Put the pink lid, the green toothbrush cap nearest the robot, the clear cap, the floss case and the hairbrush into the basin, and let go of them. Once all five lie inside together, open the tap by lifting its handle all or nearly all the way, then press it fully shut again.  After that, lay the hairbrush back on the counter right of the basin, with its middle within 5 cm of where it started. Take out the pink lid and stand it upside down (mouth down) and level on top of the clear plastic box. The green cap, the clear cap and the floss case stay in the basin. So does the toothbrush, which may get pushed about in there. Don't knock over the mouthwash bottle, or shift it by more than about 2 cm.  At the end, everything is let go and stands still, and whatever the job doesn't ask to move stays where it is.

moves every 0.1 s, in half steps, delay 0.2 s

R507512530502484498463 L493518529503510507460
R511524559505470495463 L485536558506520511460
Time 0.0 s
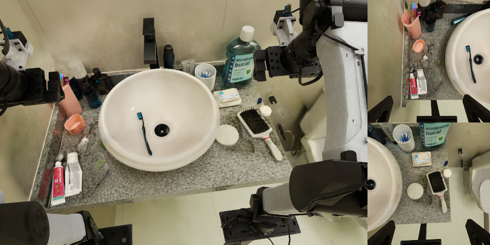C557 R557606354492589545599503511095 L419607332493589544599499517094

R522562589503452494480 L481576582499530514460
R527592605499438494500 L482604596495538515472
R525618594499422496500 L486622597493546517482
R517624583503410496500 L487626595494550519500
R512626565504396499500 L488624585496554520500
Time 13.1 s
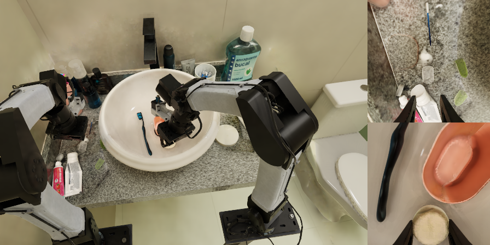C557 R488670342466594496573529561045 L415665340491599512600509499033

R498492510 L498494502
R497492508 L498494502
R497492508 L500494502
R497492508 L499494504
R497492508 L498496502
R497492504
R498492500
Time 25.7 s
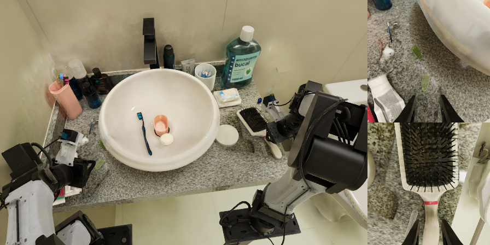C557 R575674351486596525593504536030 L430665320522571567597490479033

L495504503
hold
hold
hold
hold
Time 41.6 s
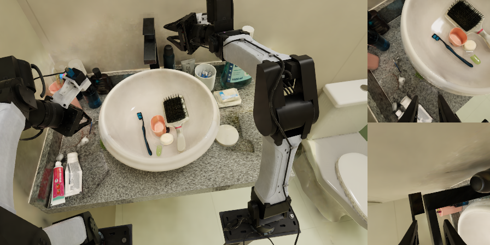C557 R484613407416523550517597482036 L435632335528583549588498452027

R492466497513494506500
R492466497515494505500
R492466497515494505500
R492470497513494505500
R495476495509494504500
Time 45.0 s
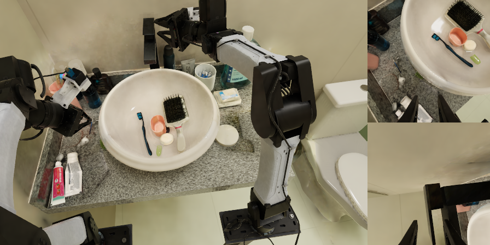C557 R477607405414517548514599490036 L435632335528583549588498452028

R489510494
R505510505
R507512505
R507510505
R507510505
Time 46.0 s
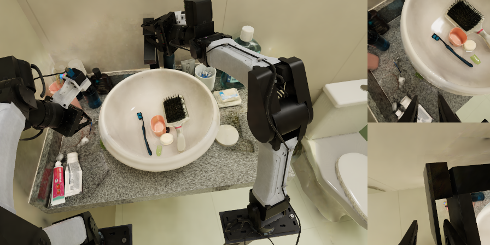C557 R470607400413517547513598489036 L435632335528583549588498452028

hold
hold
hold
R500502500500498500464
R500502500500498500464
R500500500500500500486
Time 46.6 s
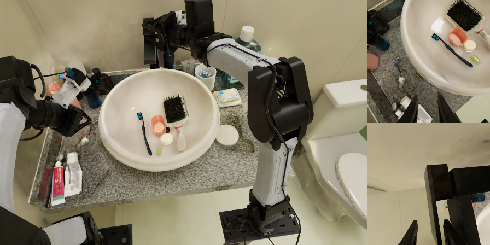C557 R471607401413517547513599489025 L435632335528583549588498452028

R498502498503498496492
R498502498505498495492
R498502498505498495492
R501514496468500508492
R501524496431504520492
R500504500412506522493
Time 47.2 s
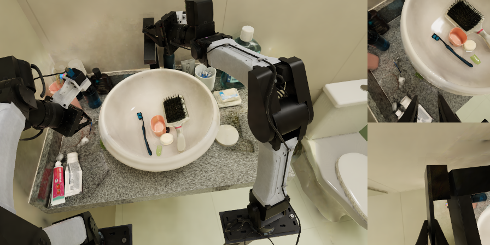C557 R471607401414516548511599487008 L435632335528583549588498452028

R499490504403506519494
R499486508416502513495
R496480511430502514500
R497490504451500511500
R497488504461502513495
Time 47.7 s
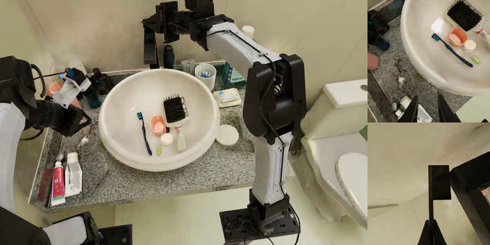C557 R470602404415525546502590456005 L435632335528583549588498452028

R497496504480500511494
R497502504495498505494
R497502504495498505494
R497502504495498505494
R497502504493498507494
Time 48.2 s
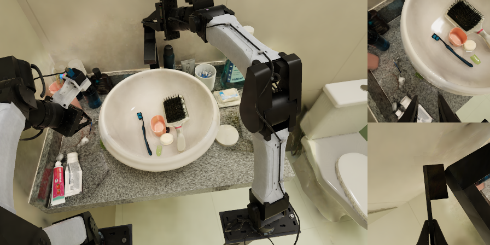C557 R470602404414529543505587450007 L435632335528583549588498452028

R497502504493498507494
R497502504493498507494
R497502504493498507494
R497502504493498507494
R497502504493498507494
R497502504493498507494
R497502504493500507494
R497502504493500505494
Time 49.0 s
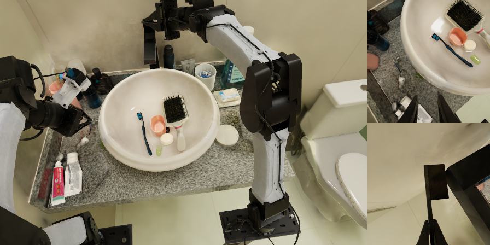C557 R470602404414529542505587451006 L435632335528583549588498452028

R497502504493502503494
R497502504493502503494
R497502504496504501494
R497500504
R497494506545500498494
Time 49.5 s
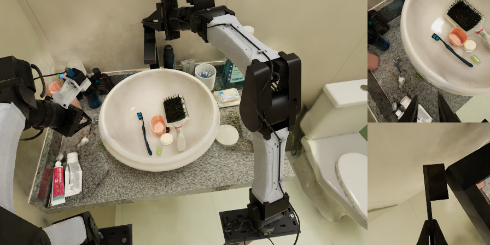C557 R470602404413528540504586450007 L435632335528583549588498452028

R497486506592498495494
R499504496612498490494
R503522486613502484500
R504538489600504478500
R504554491584506473500
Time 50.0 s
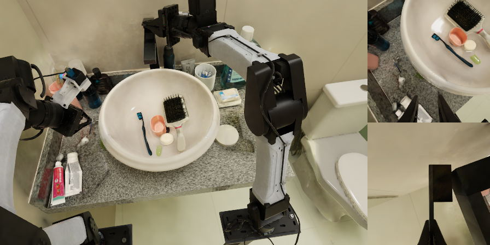C557 R470604402410513542500596471005 L435632335528583549588498452028

R503544496564508473496
R504536501550510473496
R504524503526510480496
R504514503508512487496
R504514503509512485496
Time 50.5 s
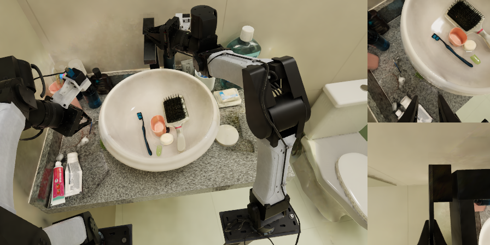C557 R471608401410501543499600497005 L435632335528583549588498452028

R502514502509512485496
R504516503509512485496
R504514503509512485496
R504516503509512485496
R504516503509512485496
R503514505509512485496
R503516505509512485496
R503516505511510486496
R503516505510508488495
R503514505510504490495
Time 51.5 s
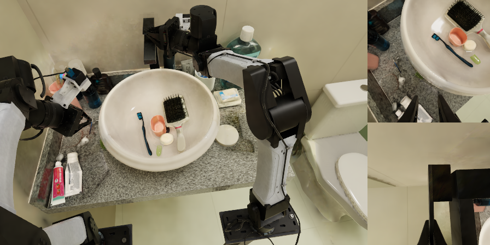C557 R471608401411502545500600496005 L435632335528583549588498452028

R503514505510502492495
R504514503510502492495
R498518498498500491517
R496522491483496493517
R524524502475494491513
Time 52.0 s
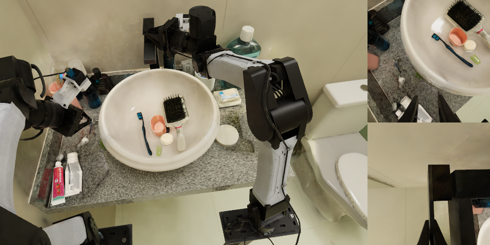C557 R471608401412503547503600499007 L435632335528583549588498452028

R548526513469490490500
R574546518467490480500
R596560518467492470500
R599598482467492445500
R598636445465490426500
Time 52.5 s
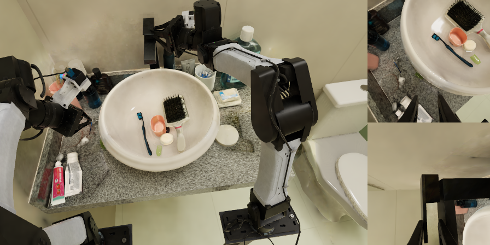C557 R477610403414516549517598498022 L435632335528583549588498452028

R573612391476480412500
R550560359491472405500
R541518345502470401500
R538504346506472399500
R533522356504480401500
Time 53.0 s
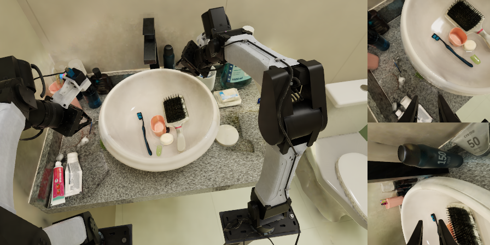C557 R497635388439570537572569489022 L435632335528583549588498452028

R529546365500488400500
R509568376499490406500
R490570388499492414500
R480562423503500440500
R473560448501508460500
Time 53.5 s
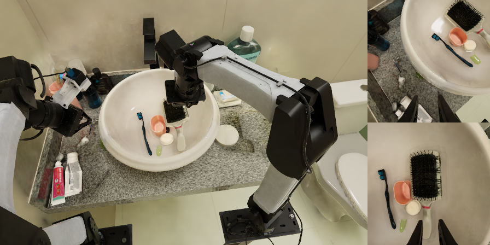C557 R499641355491595531598503519022 L435632335528583549588498452028

R481538482503520486500
R486518501504526503500
R484508509505530515500
R478508508503528519500
R472508507502528523500
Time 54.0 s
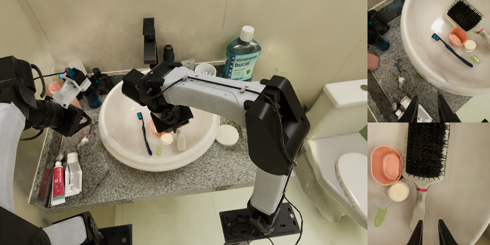C557 R499648346518593533591471531022 L435632335528583549588498452028

R473510505500528522500
R473510505500526522500
R475506504500522520500
R479500504501518516500
R485496505504514513500
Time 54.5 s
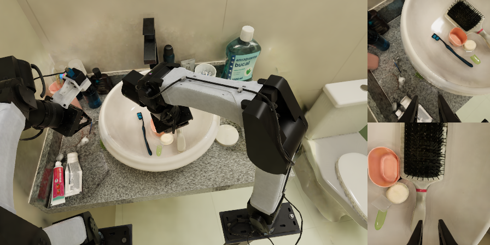C557 R498649346518593532593473526022 L435632335528583549588498452028

R491496504502510509500
R498500502501506504500
hold
hold
hold
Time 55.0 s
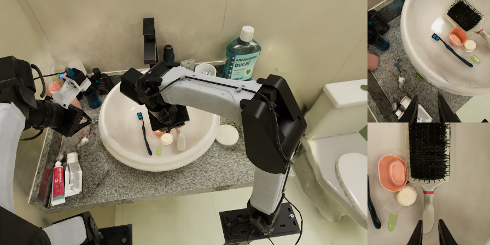C557 R495649346514594532596479519022 L435632335528583549588498452028

hold
R500530512503500507524
R496560524506500513524
R504578523504502513513
R505572517504500511500
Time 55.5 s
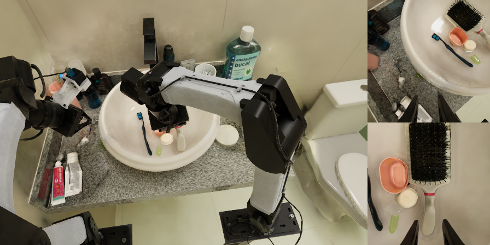C557 R495651347512594533597481518039 L435632335528583549588498452028

R504554513503498507500
R507550507502496502500
R506534503
R504524499
R500516498
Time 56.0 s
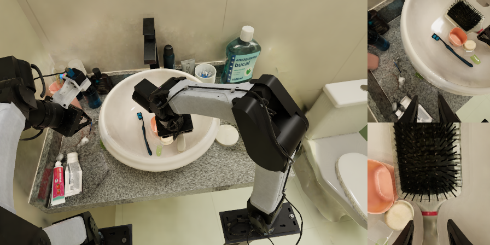C557 R498663349510594533598485515046 L435632335528583549588498452028

R503512496496494497500
R505514493496494497500
R507514493497496495500
R507512493
R505506497
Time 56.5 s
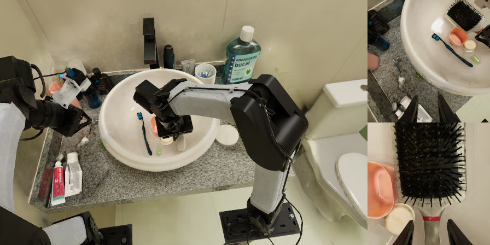C557 R498664350509594534598485516046 L435632335528583549588498452028

R503504496
hold
hold
hold
hold
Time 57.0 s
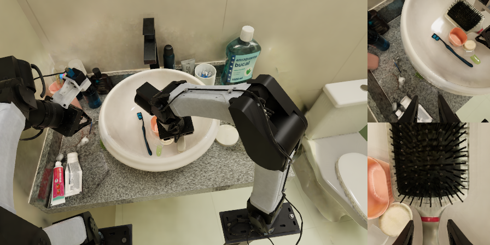C557 R498666349510594533597484517046 L435632335528583549588498452028

hold
R500498502500500500460
R500498502500500500460
R500498500500500500475
R500498500500500500476
R500498500500500500476
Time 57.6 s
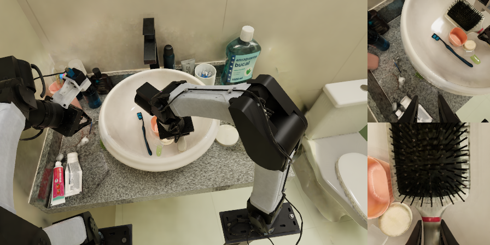C557 R498666349510594533597484517024 L435632335528583549588498452028

R500498500500500500476
R508470491494498497490
R515444484491496492490
R513408484492492499490 L512500525502474500500
R513382486495490507490 L526502547504446501500
R520368489497484518490 L577506565505434497500
R530364493500478522490 L613506574507426493500
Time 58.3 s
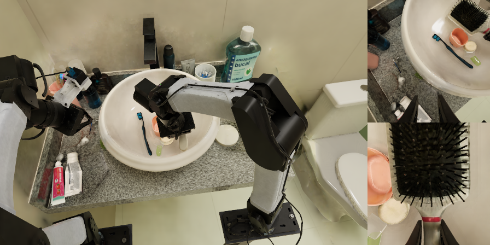C557 R500660347513595528596481520024 L437632337526583549589498455028

R574388495502476523490 L628520580508420489500
R613414496500476522490 L623542586505410487500
R645448496501476518490 L608570585500410488500
R655474496499474514490 L603574582502416490500
R648494501502470513490 L581546568509432494500
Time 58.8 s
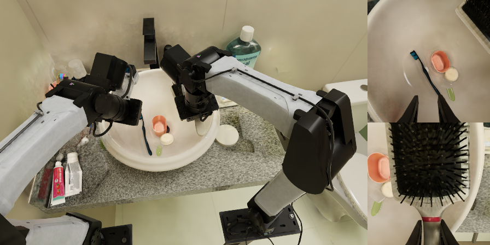C557 R514641348498596528596494527024 L468641346514586549598494481028

R641500510506468511490 L561524554513448494500
R640512522512470510490 L528498538515464495500
R638518534521470510490 L507486530515476497500
R635542541523474506490 L495482526514484499500
R629562548526476503490 L494482523512488500500
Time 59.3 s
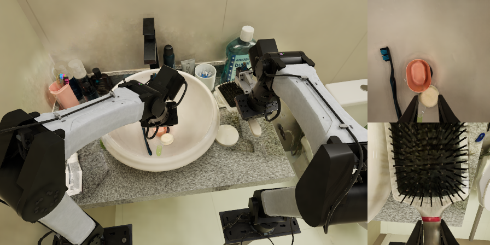C557 R552643348494597523596500527024 L484654352502588547599493510028

R592598539518476501490 L494484519510490500500
R562622530514476503490 L495484517510492502500
R530606526514478503490 L497486516508494501500
R521584530516484503490 L498490512506496501500
R515552539522490502490 L499496506
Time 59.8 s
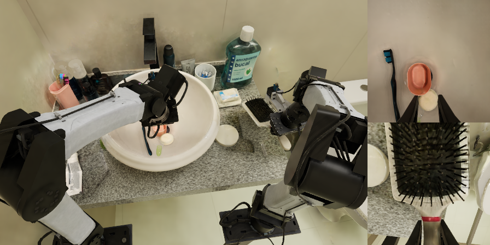C557 R575665348490597520595503530024 L484653354500586550599492515028

R511540541522492502490
R500536531518494503490
R492538519511494506490
R491522515509496506490
R494512509505498505490
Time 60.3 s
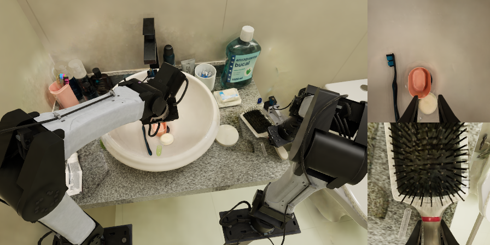C557 R578679349489597522594503535024 L483651355498585553598492516028

R495502505
R495502503
R496500501
R496500501
R496500501
R496500501
R496500501
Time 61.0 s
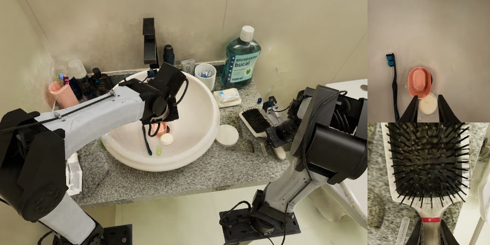C557 R577681350487596524593504535024 L483652355498585552598492516028

R496500501
hold
hold
hold
hold
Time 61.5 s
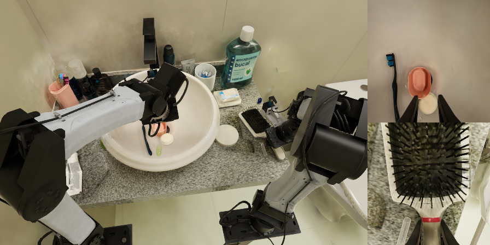C557 R577681350486596524593505536024 L483652355498585552598492516028

R500498502502500500514
R500498502502500500512
R500498502502500500511
hold
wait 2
R493468495501500504500 L499520508501494516500
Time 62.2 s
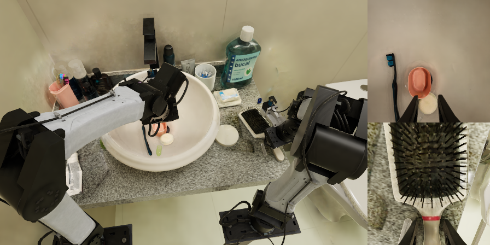C557 R576681351485596525593505536036 L483652355498585552598492516028

R485436493500500510500 L495540517504488533500
R478390518522502514500 L505560525503488541500
R474356550544504516500 L517562530505490540500
R466346561556504518500 L510544532509492528500
R460352562559504523500 L500530531511492518500
R463384548547502521500 L487518524510492512500
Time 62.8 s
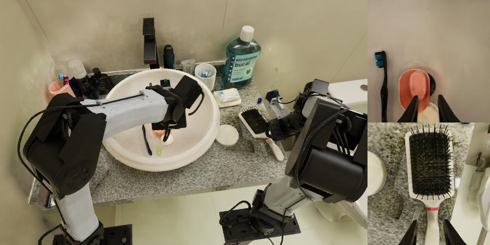C557 R574666354481591537593504537036 L486665357482586548598511518028

R468408539538502517500 L484516521509492508500
R480438529524502511500 L487508518507494505500
R492456523515502507500 L485502514507494505500
R494468519511502504500 L486498510505496505500
R497472518510500502500 L486498508505496505500
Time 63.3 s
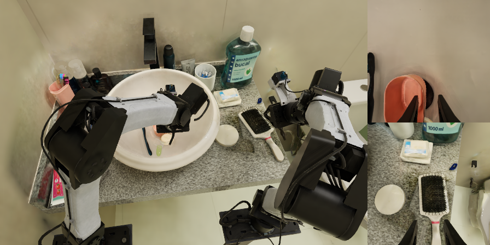C557 R569651359474578557593505536036 L486671359476584549597516519028

R499474518508500499500 L485498505503496505500
R499474518508500499500 L485498503503496505500
R501476516508500499500 L486500501503496505500
R500482512506500499500 L490500500
R499490506 L494502499
